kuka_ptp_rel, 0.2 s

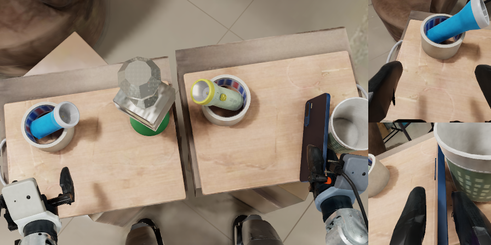R joints 19 -51 24 -22 70 -8 -34, 264 -229 96, 89 -12 -44, -26 -92 -28, 25. L joints 10 25 20 -30 -32 58 5, 288 258 107, 84 12 -52, 14 -99 0, 75. Camera 150 31 920, 24 -4 -97, -15 -99 0

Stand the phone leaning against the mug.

R: PTP_REL {A1 3.48, A2 -3.22, A3 -2.13, A4 -6.20, A5 1.42, A6 0.15, A7 -2.87}
R: GRIP(26.3)
L: GRIP(75.4)
